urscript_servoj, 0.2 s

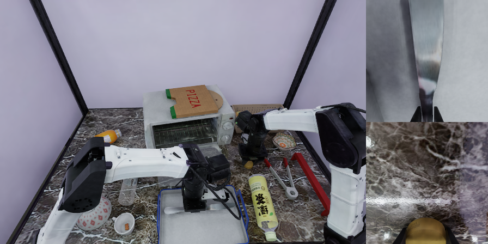R joints 27 116 79 -52 2 24, 337 -251 14, 3 -2 -100, -1 -100 2, 38. L joints -71 127 104 -67 0 17, 142 -6 43, -1 -1 -100, -100 -5 1, 13. Camera -159 22 684, 75 0 -66, -2 -100 -2
servoj([0.4634, 2.0168, 1.3733, -0.9096, 0.0398, 0.4254]) # right
rq_move(155) # right
servoj([-1.2418, 2.2187, 1.8219, -1.1647, -0.0051, 0.2904]) # left
rq_move(220) # left

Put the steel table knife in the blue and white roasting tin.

servoj([0.4649, 2.0163, 1.3684, -0.9131, 0.0365, 0.4276]) # right
rq_move(255) # right
servoj([-1.2421, 2.2569, 1.7860, -1.1296, -0.0172, 0.2828]) # left
rq_move(255) # left
